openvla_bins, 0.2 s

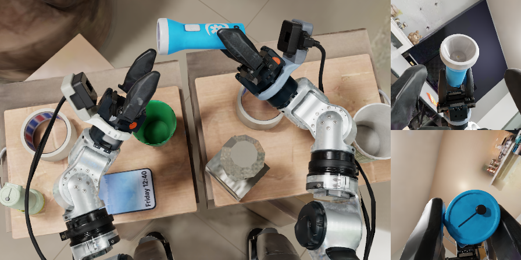R 34 -131 675, -72 -63 -30, -15 -29 95, 38. L -59 -87 673, 53 -79 -30, 13 43 -89, 76. Camera 920, 0 -24 -97

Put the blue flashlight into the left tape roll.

128 128 128 128 128 128 0 132 121 125 129 125 126 255
